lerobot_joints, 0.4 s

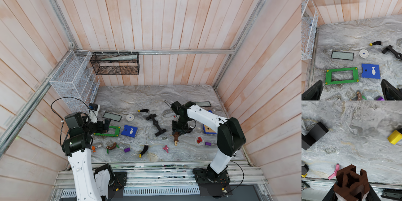R joints 31 101 76 -69 -14 38, 236 -117 86, -20 18 -96, -15 -98 -15, 40. L joints 23 46 60 -53 27 21, 248 327 275, 81 -14 -58, -18 -98 -1, 92. Camera -117 59 880, 63 -1 -78, -2 -100 0
{"right_j1.pos": 30.8, "right_j2.pos": 101.3, "right_j3.pos": 75.8, "right_j4.pos": -69.2, "right_j5.pos": -14.2, "right_j6.pos": 38.1, "right_grip.pos": 43, "left_j1.pos": 23.5, "left_j2.pos": 46.4, "left_j3.pos": 59.5, "left_j4.pos": -52.7, "left_j5.pos": 27.0, "left_j6.pos": 20.8, "left_grip.pos": 100}

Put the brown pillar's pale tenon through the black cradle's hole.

{"right_j1.pos": 27.7, "right_j2.pos": 96.7, "right_j3.pos": 71.2, "right_j4.pos": -55.7, "right_j5.pos": -25.3, "right_j6.pos": 21.3, "right_grip.pos": 28, "left_j1.pos": 23.5, "left_j2.pos": 46.4, "left_j3.pos": 59.5, "left_j4.pos": -52.7, "left_j5.pos": 27.0, "left_j6.pos": 20.8, "left_grip.pos": 100}
